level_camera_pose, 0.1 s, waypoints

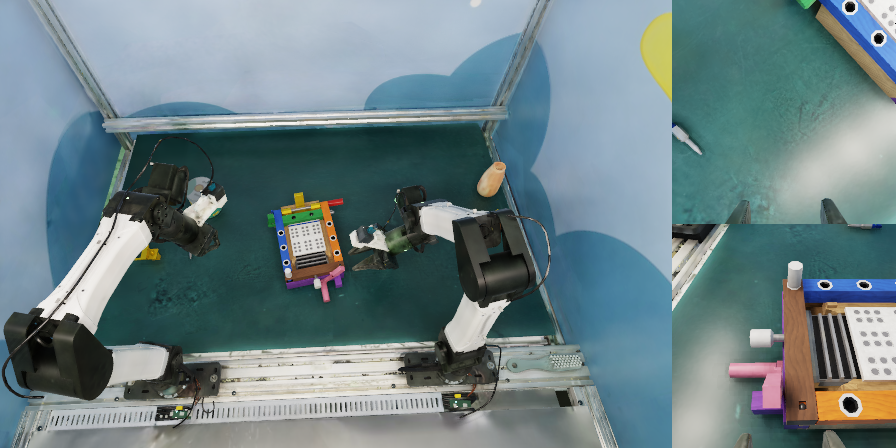R 48 855 443, -84 51 -16, -21 -4 98, 35. L -281 771 446, 22 93 30, 85 -3 -52, 35. Camera 946, 0 84 54, 100 0 0
R512714361416551484479496598035 L430693362522593530585497448035

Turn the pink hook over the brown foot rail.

R512713359415550481478500598035 L430689364523590537584501446035
